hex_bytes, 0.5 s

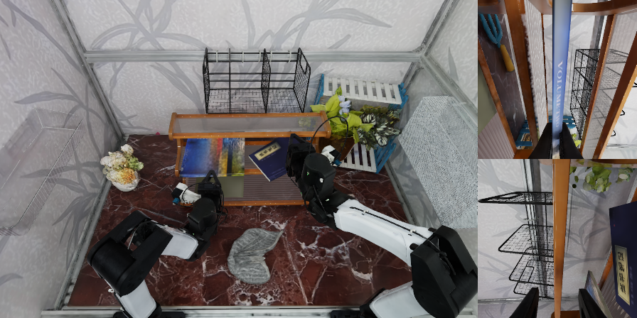R 158 593 555, -14 6 99, 1 100 -6, 41. L -87 702 515, 1 -2 100, 1 -100 -2, 8. Camera 885, 0 77 64, 100 0 0

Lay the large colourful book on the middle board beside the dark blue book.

8008008008008008009157EF740816800824807FFF
